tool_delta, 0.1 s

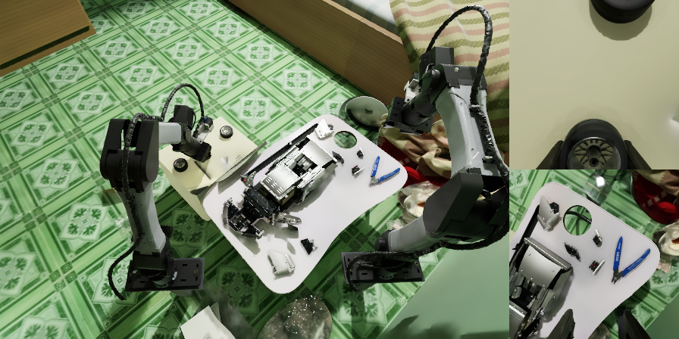R 355 626 503, -5 94 33, 95 15 -29, 42. L -207 870 592, 19 92 34, 88 -1 -48, 48. Camera 1121, -2 86 51, 100 3 0

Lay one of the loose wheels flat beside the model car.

R500500500500500500501 L506499485501500499456
